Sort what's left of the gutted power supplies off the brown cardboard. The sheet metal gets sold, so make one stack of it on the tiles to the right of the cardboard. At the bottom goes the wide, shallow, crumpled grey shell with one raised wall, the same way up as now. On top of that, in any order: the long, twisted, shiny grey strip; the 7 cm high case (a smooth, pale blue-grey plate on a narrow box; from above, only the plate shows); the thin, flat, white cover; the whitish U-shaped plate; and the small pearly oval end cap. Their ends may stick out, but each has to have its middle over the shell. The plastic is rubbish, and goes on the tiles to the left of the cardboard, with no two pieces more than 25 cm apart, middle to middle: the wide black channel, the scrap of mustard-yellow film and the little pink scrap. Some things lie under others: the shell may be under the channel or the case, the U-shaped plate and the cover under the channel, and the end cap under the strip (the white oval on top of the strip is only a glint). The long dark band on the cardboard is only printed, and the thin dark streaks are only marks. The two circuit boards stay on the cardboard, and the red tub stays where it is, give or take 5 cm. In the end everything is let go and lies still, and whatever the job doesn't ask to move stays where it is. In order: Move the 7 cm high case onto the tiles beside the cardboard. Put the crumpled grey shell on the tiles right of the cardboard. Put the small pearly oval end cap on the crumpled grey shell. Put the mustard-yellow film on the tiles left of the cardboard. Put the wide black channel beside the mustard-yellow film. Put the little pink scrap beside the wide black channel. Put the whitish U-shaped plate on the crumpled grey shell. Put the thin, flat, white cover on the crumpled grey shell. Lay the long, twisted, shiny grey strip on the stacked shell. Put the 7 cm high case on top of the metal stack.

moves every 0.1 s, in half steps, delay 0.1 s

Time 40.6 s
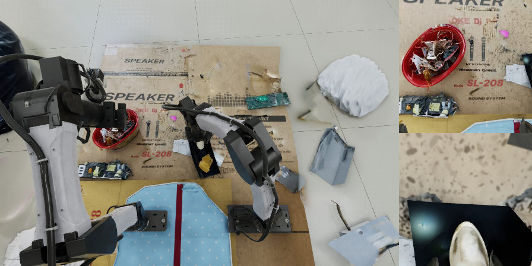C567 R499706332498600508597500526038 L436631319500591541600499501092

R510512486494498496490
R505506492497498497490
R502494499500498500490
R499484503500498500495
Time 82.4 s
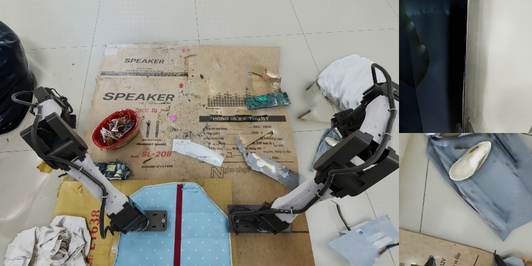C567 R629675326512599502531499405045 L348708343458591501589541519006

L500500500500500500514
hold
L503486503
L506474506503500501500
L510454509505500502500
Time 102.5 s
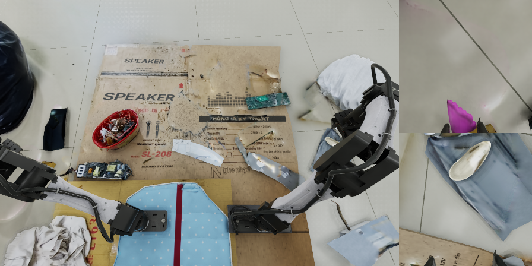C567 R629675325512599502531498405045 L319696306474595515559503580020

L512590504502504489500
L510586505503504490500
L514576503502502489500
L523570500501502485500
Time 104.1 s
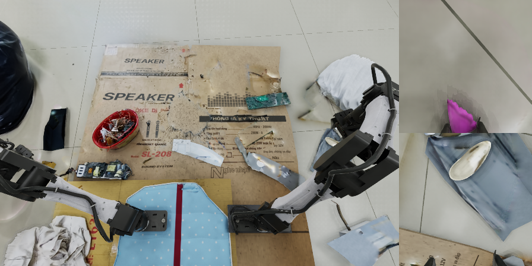C567 R629676325512599502531498405045 L319710307479596518562499579024

R399456496509482495500 L499498498500500500511
R368460501509476495500
R343484501504466501500 L496474499501500504500
R335506502501460504500 L492452503502500506500
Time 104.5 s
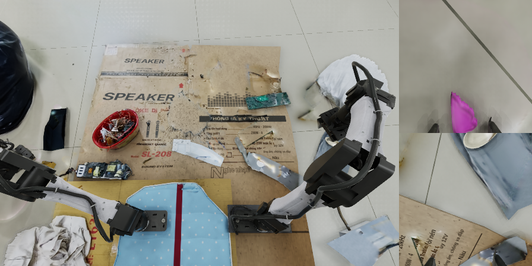C567 R612671325513599505542499409045 L319710307479596518561499579038

R332518501498456505500 L498414501503500508500
R330520500498452505500 L501376502504500511500
R330518500498450505500 L524356502507504512515
R329516498498448505500 L548342504507506514515
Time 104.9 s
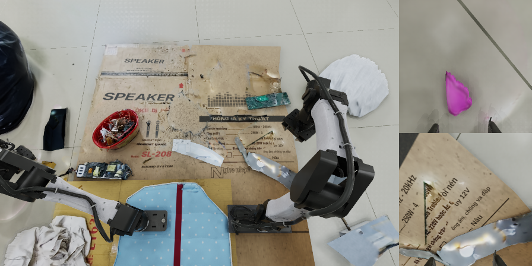C567 R583675325509600503566497425045 L323706305483597516561498579042

R330514495500448506500 L585340505510512516536
R330512494500448506500 L607350508512516517529
R331512491500448506500 L599362521516518522523
R331516491500450506500 L584366531518518525510
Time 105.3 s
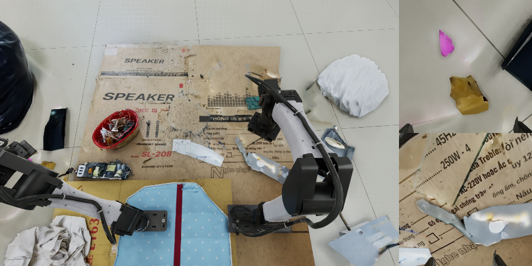C567 R553679325506600503587496451045 L336686303480596520564498577084

R331524491498454505500 L563390528514514522505
R331532491495456504500 L550416520510510516500
R328532501498462505500 L529446515506508511500
R326528506500466506500 L517466513505506507500
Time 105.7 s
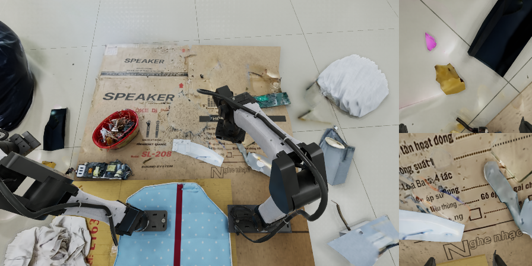C567 R525683322505600501598496480045 L346672305473592527569499573092

R337526508500478506500 L512474510504504505500
R349528506500486506500 L510472509504504505500
R385520505502496506500 L508470510503504508500
R412514504 L508470510503504508500
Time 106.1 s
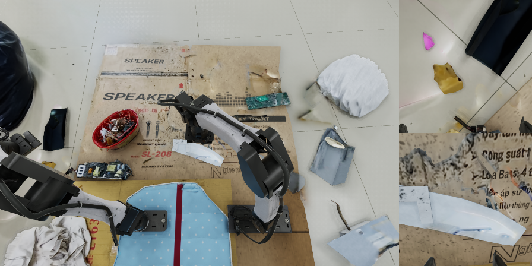C567 R499689322504600501600496497045 L347671306474592528569498572092

R449506506 L507472508502502506500
R473502508 L504482505
R486500507 L501492502
R488498507
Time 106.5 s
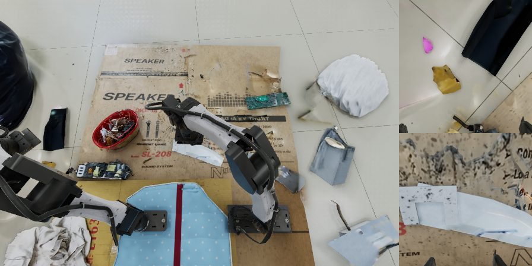C567 R492690322503600502600497496045 L348668307472591529570499571092

R488498507
R488500507
R491500503 L497498499
R494502502 L496498499
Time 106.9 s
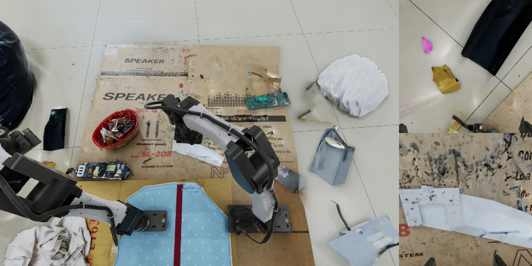C567 R491690323502600502600498495045 L348668307472592529570499571092

R494500502 L496498499
R496500501 L496498499
L496496499
L496498499
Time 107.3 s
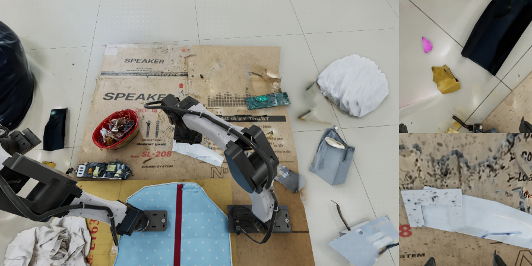C567 R490690323502600502600498495045 L348668307472592529570499571092

L496496499
L496496501
L496498501
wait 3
R498520494497498497500
R496538489494498496500
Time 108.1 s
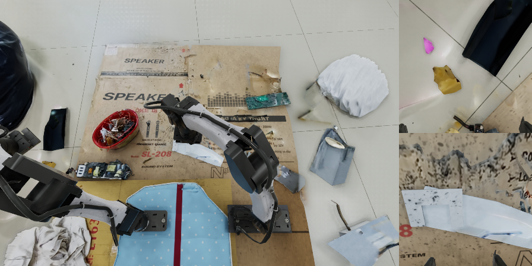C567 R490690323502600502600499495045 L348668307472591529570499571092

R495560487492500495495
R498572484490500495495
R507572483492502495500
R513568483492502495500
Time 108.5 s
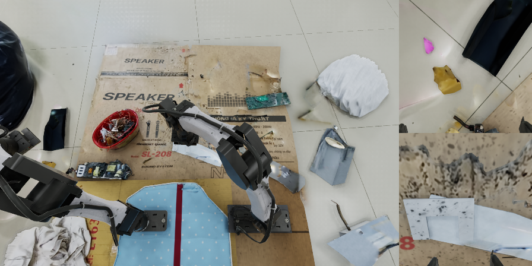C567 R487699324501600501600499496040 L348668307471591529570499571092

R512554485494502496500
R510544488
R511540490497500497500
R511538490
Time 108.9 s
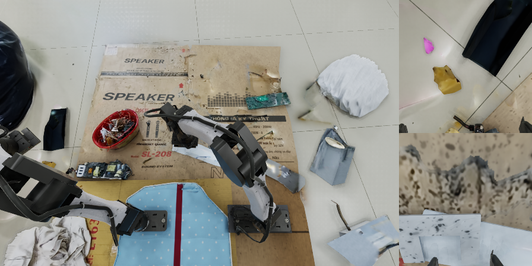C567 R486705324500600502600500496040 L348668307471591529570499571092

R514530486496500495500
R515524484494500496500
R515518484496500495500
R515516484496500495500
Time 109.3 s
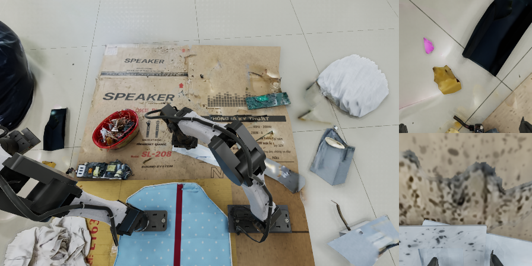C567 R486707324499600503600501496040 L348668307471591529570499571092

R516514486495500493500
R516512486495500493500
R513510489496500495500
R512508491
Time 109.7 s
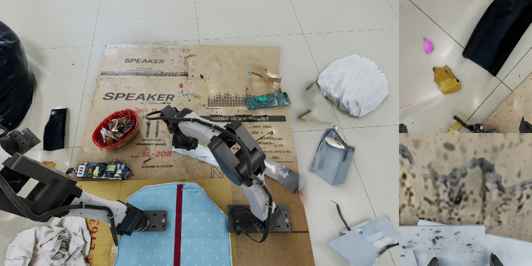C567 R486708324500600502600500496040 L348668307471591529570499571092

R510506492
R510506492
R509506495
R507506495
R507506495
R507506495
R507506495
R507506495
R507506495
R507506495
R507506495
R507506495
R507506495497500499492
R507506495497500499492
R505506496497500499484
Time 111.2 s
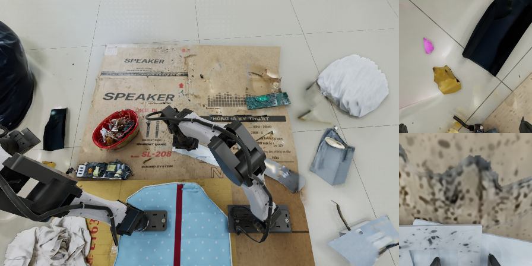C567 R487708323501600502600499496035 L348668307471591529570499571092

R503506497497500499484
R503504497497500499484
R502502499499500498487
R499492503500500500488
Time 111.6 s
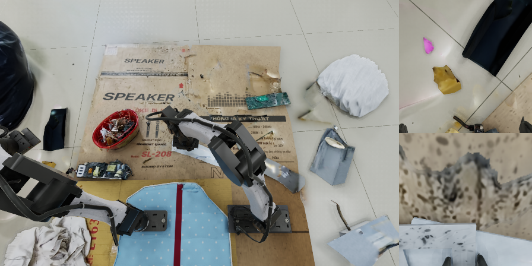C567 R487708323501600501600499496019 L348668307472591529570499571092

R494482506501500502492
R491460512503500503492
R488440515506500504492
R485412523509500507490
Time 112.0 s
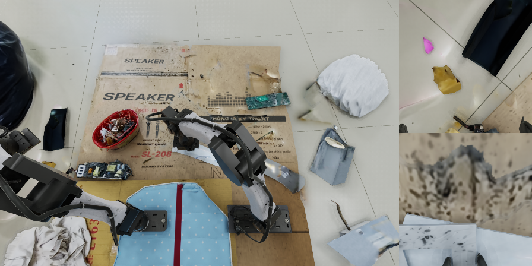C567 R488708321503600499600497496019 L348668307472591529570499571092

R480386533513500512490
R485378535514500514490
R494376532514500514490
R491398529516500514490
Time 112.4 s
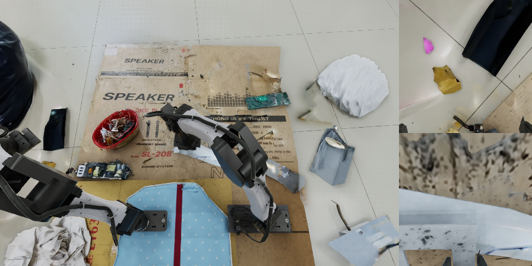C567 R491701319508599494600492496019 L348668307472591529570499571092

R484422533516500515490
R481438537516500515490
R481442537516500515490
R481440537516500515490
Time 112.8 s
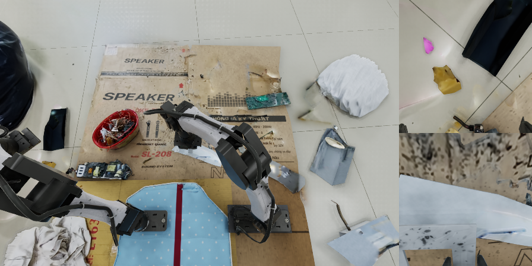C567 R491697318508599494600492497019 L348668307472591529570499571092

R481442537516500515490
R486448531514500514490
R490464520510500509490
R496486508
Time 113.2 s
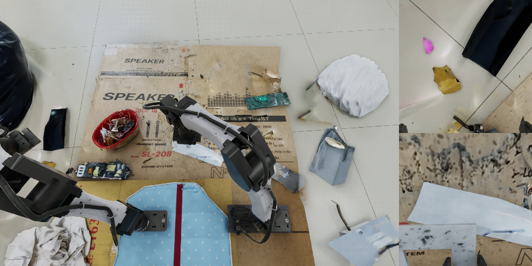C567 R489690322502600500600498496018 L348668307472591529570499571092

hold
R500504500
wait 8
R522482503503506501490
R543462506506510506490
